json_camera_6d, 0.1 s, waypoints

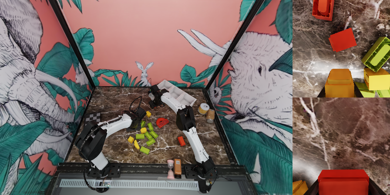R 69 72 1048, -16 40 90, 86 -39 32, 62. L -95 226 878, -9 42 90, 97 -15 17, 31. Camera 894, 1 -63 -77
{"right": {"position": [0.069, 0.072, 1.048], "rotation": [-0.484, -0.828, 0.285, 0.861, -0.392, 0.324], "gripper": 0.062}, "left": {"position": [-0.095, 0.226, 0.878], "rotation": [-0.207, -0.893, 0.399, 0.974, -0.150, 0.169], "gripper": 0.031}}

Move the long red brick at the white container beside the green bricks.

{"right": {"position": [0.073, 0.064, 0.992], "rotation": [-0.530, -0.815, 0.235, 0.826, -0.434, 0.359], "gripper": 0.021}, "left": {"position": [-0.097, 0.226, 0.871], "rotation": [0.045, -0.901, 0.431, 0.995, 0.081, 0.065], "gripper": 0.000}}
